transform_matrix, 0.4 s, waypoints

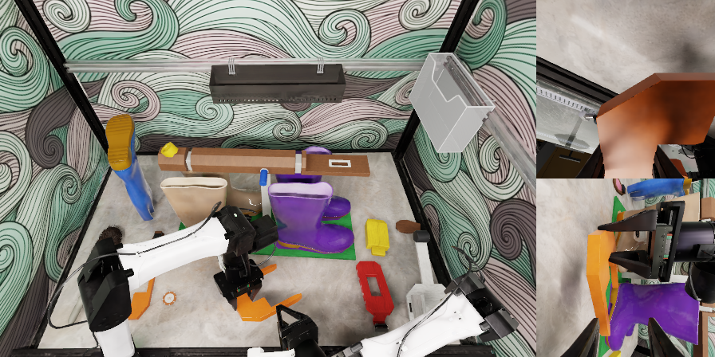R 67 -76 184, 80 46 -39, 41 6 91, 45. L 121 18 128, -36 -5 -93, 48 -87 -14, 40. Camera -127 -56 888, 64 1 -77, 0 -100 -1
right matrix: -0.443 0.410 0.797 0.067 0.884 0.056 0.463 -0.076 0.146 0.910 -0.388 0.184; gripper: 0.045
left matrix: 0.798 0.480 -0.364 0.121 0.498 -0.866 -0.049 0.018 -0.339 -0.142 -0.930 0.128; gripper: 0.040

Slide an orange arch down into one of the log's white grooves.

right matrix: -0.473 0.389 0.791 0.061 0.869 0.060 0.491 -0.034 0.143 0.919 -0.366 0.145; gripper: 0.041
left matrix: 0.799 0.479 -0.363 0.121 0.497 -0.866 -0.049 0.018 -0.338 -0.142 -0.930 0.128; gripper: 0.000
